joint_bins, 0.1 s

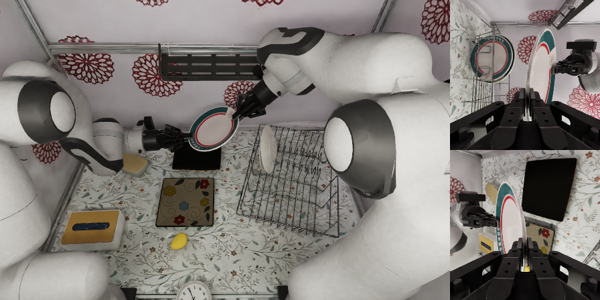R joints 12 2 -5 -122 47 116 -70, 523 -102 300, -6 65 -75, 10 -75 -66, 5. L joints 3 23 -2 -131 -93 92 19, 500 69 220, 9 -100 1, 0 1 100, 5. Camera -130 -54 903, 64 0 -77, -1 -100 0

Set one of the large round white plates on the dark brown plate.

128 128 128 128 128 128 128 57 128 128 128 128 128 128 128 0
